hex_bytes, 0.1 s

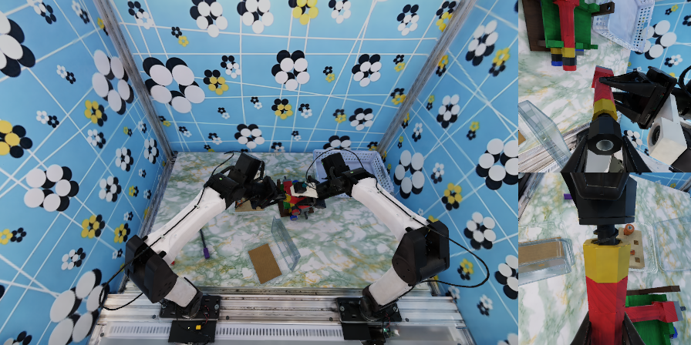R 140 690 436, -73 68 7, -10 -21 97, 26. L 65 625 407, 74 64 21, 62 -77 16, 28. Camera 896, 0 77 64, 100 0 0

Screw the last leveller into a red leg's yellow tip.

7FC8057FD800800800FFF8037FD802806802A65FFF
